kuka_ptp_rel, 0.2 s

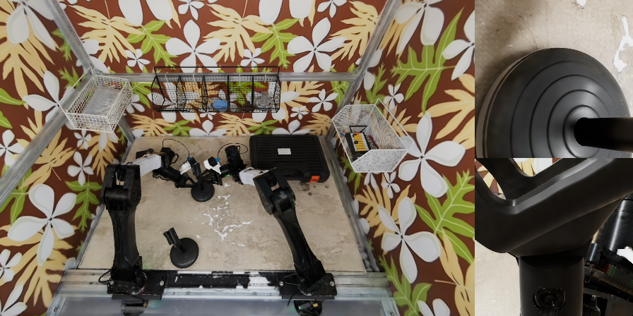R joints 30 144 98 24 -81 -24, 386 111 110, -35 93 -7, 93 36 3, 15. L joints -4 130 91 -53 48 49, 402 153 34, -9 -73 -67, -77 -38 52, 0. Camera -101 -70 889, 62 2 -79, 1 -100 -2

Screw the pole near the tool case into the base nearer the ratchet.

R: PTP_REL {A1 0.62, A2 -2.98, A3 -8.32, A4 11.44, A5 7.13, A6 7.10}
R: GRIP(0.0)
